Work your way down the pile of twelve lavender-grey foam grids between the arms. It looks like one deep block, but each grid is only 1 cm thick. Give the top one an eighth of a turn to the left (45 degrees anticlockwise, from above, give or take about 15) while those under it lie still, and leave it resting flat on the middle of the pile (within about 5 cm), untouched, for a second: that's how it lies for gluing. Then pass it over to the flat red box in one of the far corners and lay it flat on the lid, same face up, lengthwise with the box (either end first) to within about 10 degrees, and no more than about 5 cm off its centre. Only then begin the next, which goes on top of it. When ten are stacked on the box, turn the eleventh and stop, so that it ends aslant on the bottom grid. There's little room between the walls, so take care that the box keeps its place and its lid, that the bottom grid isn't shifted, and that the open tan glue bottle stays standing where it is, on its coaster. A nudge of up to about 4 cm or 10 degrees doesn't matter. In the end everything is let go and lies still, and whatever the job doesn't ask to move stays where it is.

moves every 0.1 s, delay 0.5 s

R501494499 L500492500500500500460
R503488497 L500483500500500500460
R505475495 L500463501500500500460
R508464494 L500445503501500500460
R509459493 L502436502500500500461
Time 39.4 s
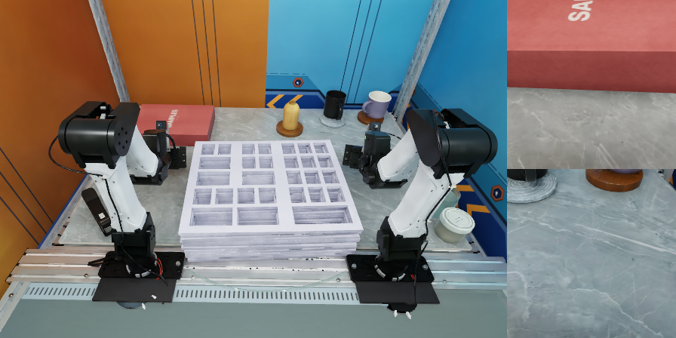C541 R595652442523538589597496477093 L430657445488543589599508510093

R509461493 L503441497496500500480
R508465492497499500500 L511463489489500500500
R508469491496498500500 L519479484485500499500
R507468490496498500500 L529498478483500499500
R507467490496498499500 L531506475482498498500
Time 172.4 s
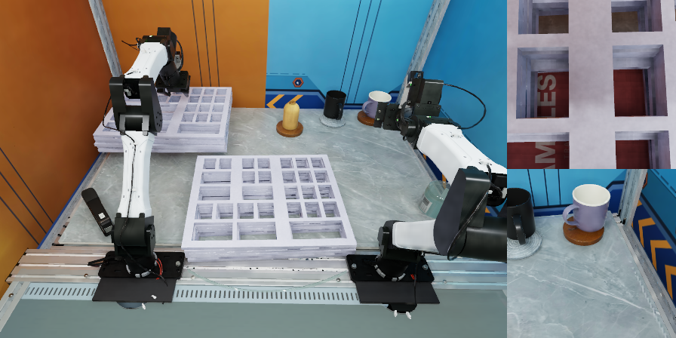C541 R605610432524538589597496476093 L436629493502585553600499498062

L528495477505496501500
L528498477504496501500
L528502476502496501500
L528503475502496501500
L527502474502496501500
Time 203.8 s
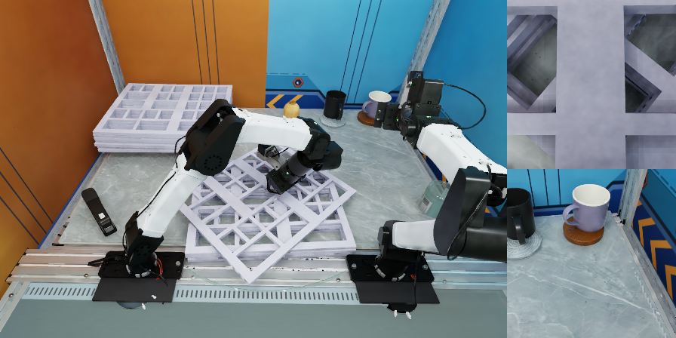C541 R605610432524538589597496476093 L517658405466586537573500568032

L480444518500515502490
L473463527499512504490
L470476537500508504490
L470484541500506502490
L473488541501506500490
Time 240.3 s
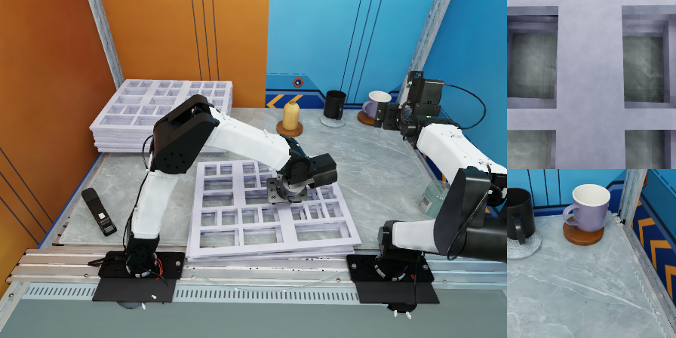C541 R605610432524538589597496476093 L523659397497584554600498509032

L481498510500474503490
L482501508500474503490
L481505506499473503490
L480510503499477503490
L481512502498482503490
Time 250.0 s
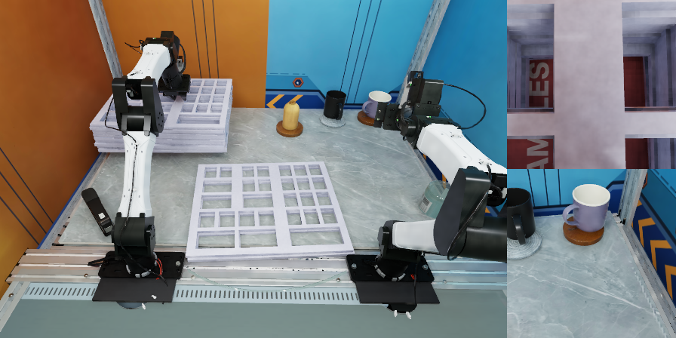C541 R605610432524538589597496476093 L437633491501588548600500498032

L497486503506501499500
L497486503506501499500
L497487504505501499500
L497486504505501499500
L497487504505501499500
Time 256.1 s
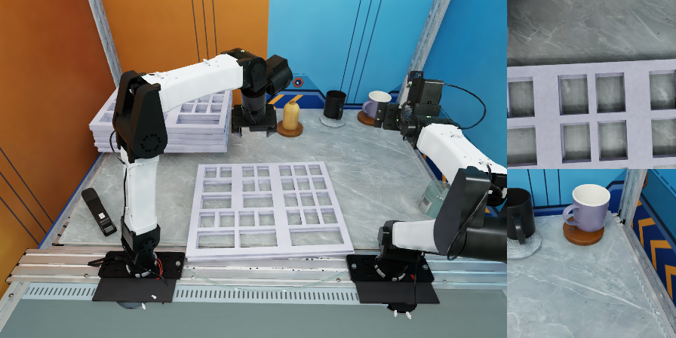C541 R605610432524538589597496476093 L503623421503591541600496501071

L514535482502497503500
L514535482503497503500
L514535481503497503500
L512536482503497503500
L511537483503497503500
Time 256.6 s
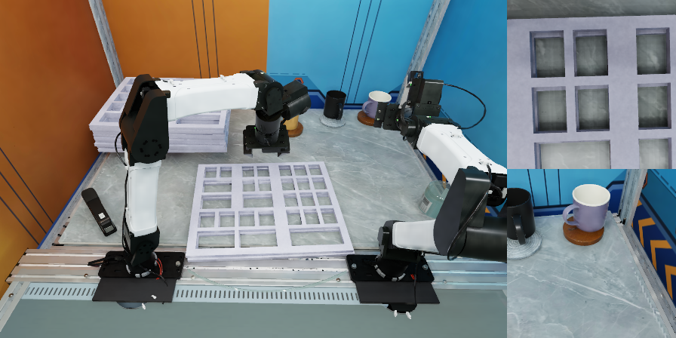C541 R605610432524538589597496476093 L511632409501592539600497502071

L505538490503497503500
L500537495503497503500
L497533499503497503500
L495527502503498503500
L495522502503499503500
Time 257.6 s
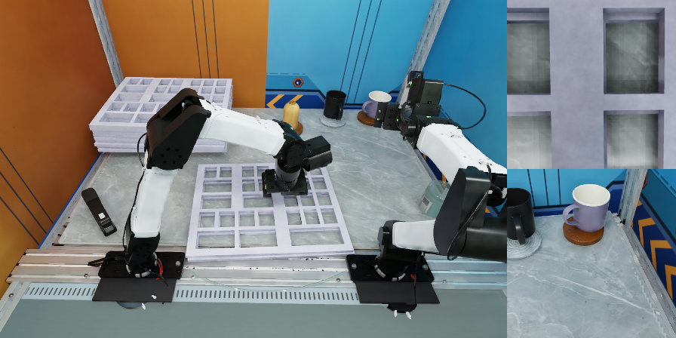C541 R605610432524538589597496476093 L523657397502592539600496505071

L489515500502500506490
L488514500502500506494
L488511500502500506500
L488509500502500506500
L488508500502500506500
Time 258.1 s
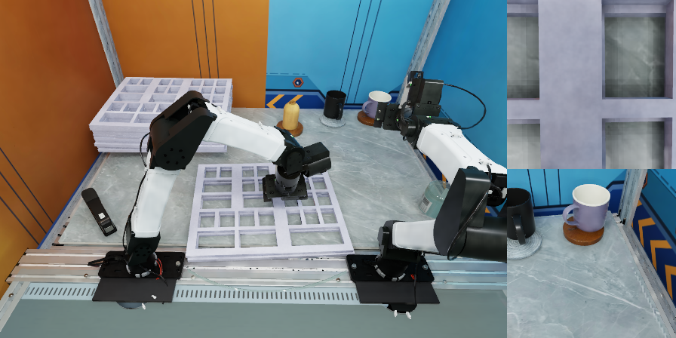C541 R605610432524538589597496476093 L524661397502592539600495505071

L488507500502500506500
L489506500502500506500
L492504500501500504500
L494501500
L495500500
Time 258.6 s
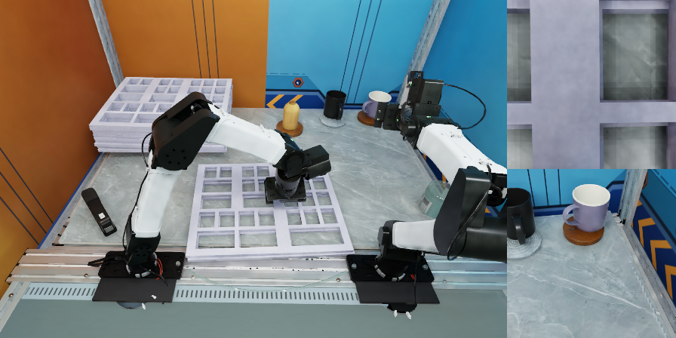C541 R605610432524538589597496476093 L524663397503592540600495505061

L497500500
hold
hold
hold
hold
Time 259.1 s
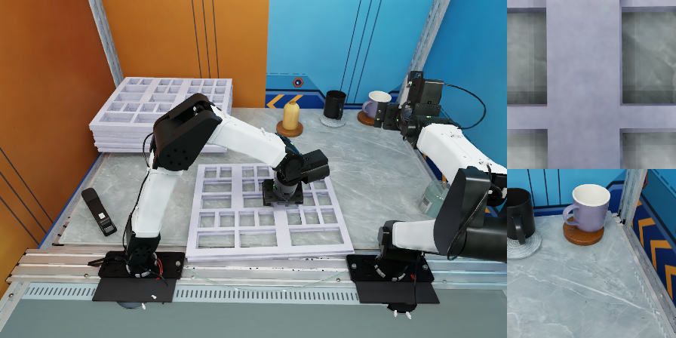C541 R605610432524538589597496476093 L522665397499591542600499505061

hold
L500499500500500500460
L501499500500500500460
L501499500500500500460
L501499500500500500469
L501499500500500500469
L501499500500500500469
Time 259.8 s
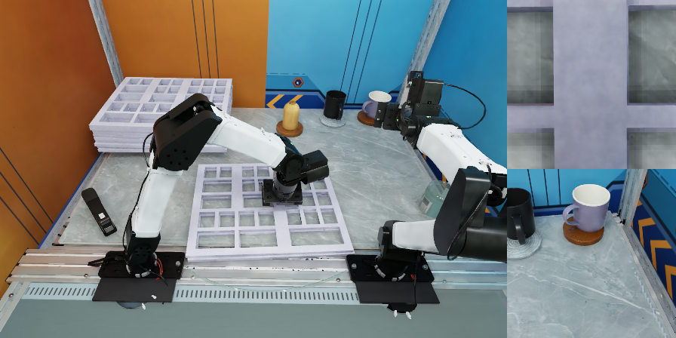C541 R605610432524538589597496476093 L521665397498591541600500505052

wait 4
L500491501500497500490
L500484503500494500490
L500480506500487499490
L499481509501481499490
L495489511501476500490
L490497512500473501490
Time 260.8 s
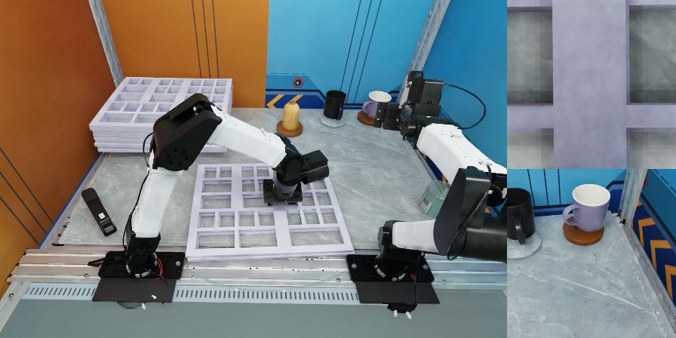C541 R605610432524538589597496476093 L521665397498591541600500505032

L486501513500471502490
L486501513500470502490
L487499512501470501490
L488498511501471501490
L486501509501471501490
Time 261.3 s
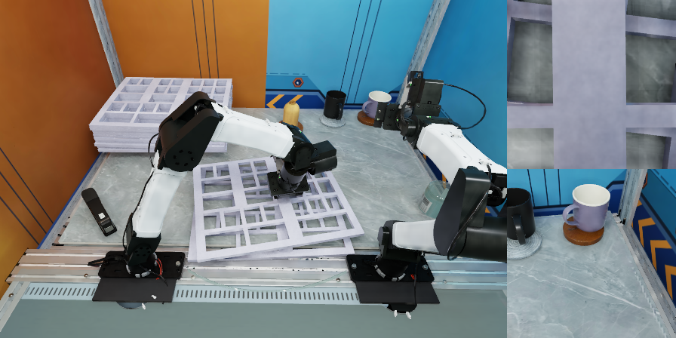C541 R605610432524538589597496476093 L524659398494591541598498518032

L486504508501471501490
L486510505500475501490
L488512502499480501490
L491511500499486501490
L494509499498491500490
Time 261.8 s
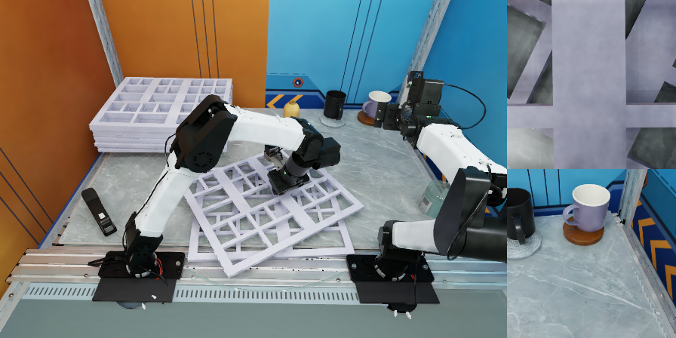C541 R605610432524538589597496476093 L522659404479591535585499553032

L496509499498494500490
L497508499498496500490
L497508499498497500529
L497506499498498500529
L497505500498498500526
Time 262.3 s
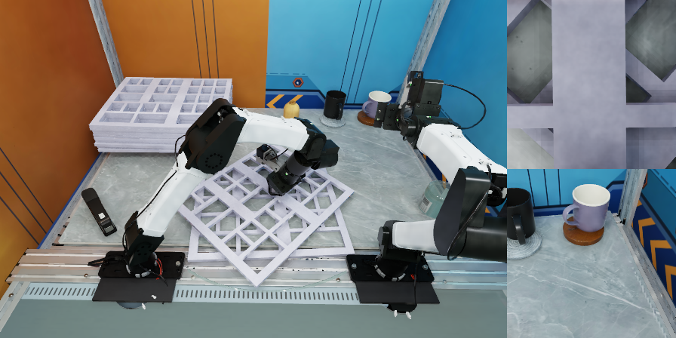C541 R605610432524538589597496476093 L519662406470590531571499571032

L497505500
L497505500
L497505499
L498505499
L501505498499500500500
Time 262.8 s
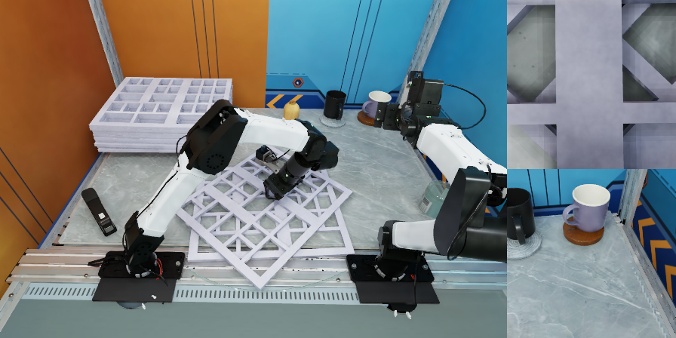C541 R605610432524538589597496476093 L519664406469590530568499573058

L505504498499502500500
L506503499
L506501499
L507498500
L507497500501503498500
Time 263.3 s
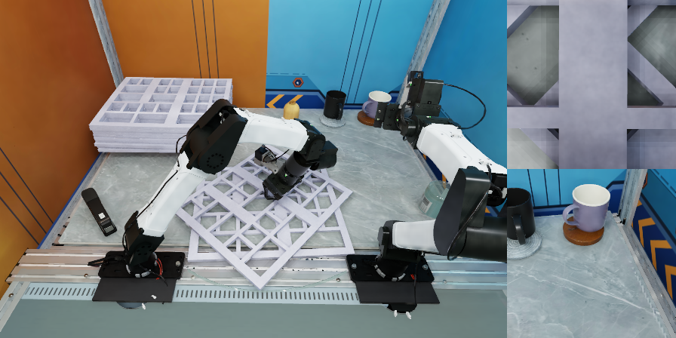C541 R605610432524538589597496476093 L518664406469591529567500574060

L507497500501503499500
L507497500501503499500
L506497500
L505497501
L504497501
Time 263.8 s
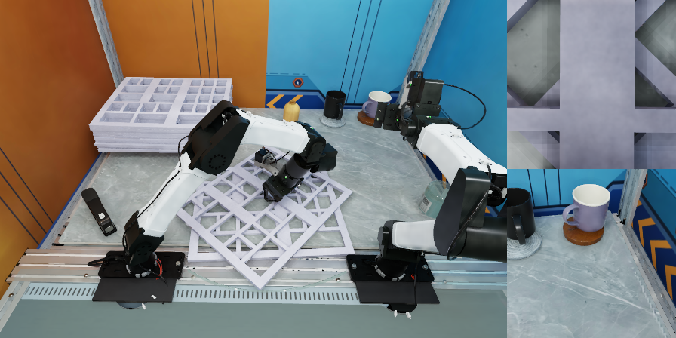C541 R605610432524538589597496476093 L518666406468591527567502574060

L504497500
L502498500
hold
hold
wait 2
L499492500
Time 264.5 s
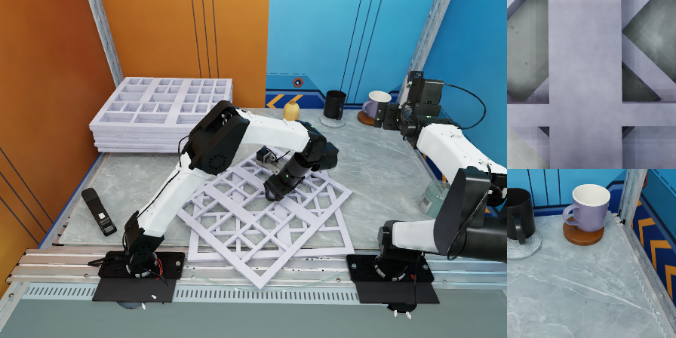C541 R605610432524538589597496476093 L519665406469591528568501573060

L500485500
L497470499
L492458496
L483447491499499502533
L477437487500499501533
L476436486500499500518
L477440487
L482459490
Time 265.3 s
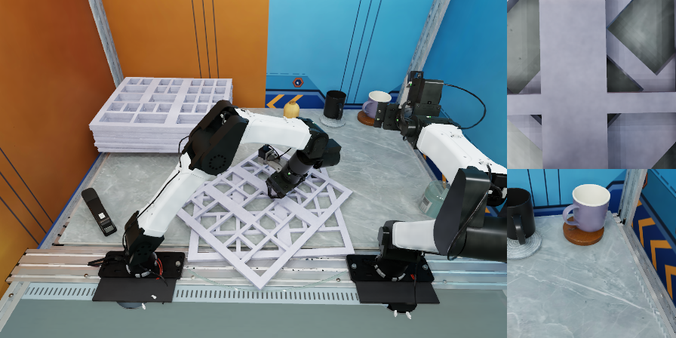C541 R605610432524538589597496476093 L521662407470591529569499573060

L485477493
L488487495
L491489496
L492489496
L493489496
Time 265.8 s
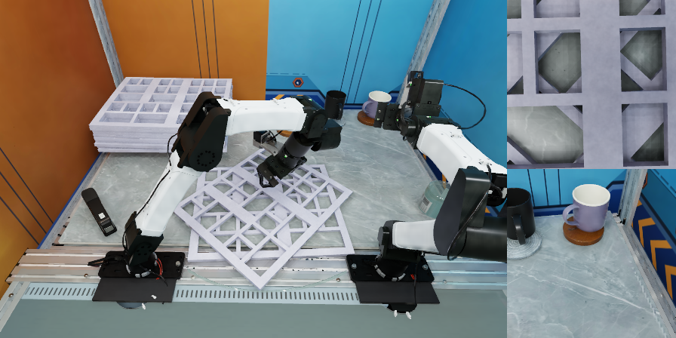C541 R605610432524538589597496476093 L517645404471591529569499572092

L494489497
L495491498
L496495498
L497499498
L498502499
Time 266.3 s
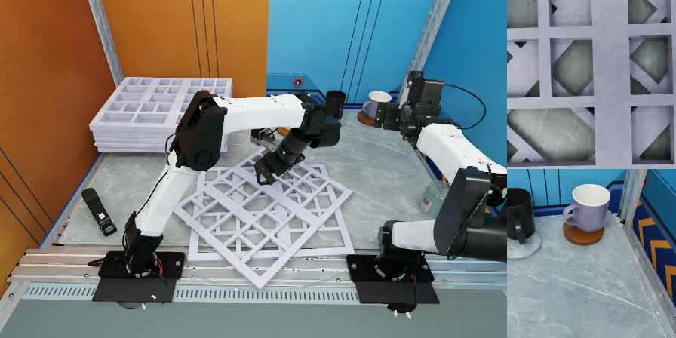C541 R605610432524538589597496476093 L515643403469591529569501572092

L498503499
L498503499
L498503499
L498503499
L498503499
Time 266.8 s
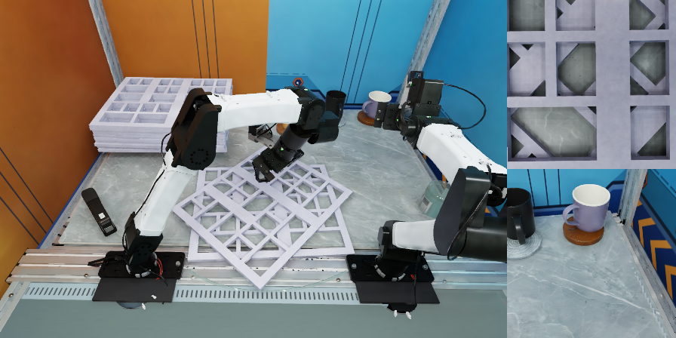C541 R605610432524538589597496476093 L514640402471591529568499573092

L498502499
L499502499
hold
hold
hold
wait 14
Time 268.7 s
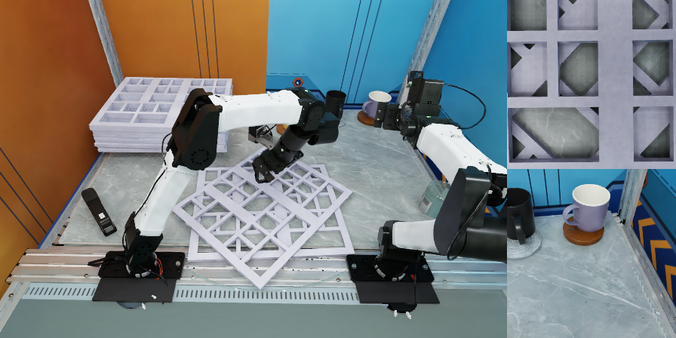C541 R605610432524538589597496476093 L514640402470591529568500573093

done
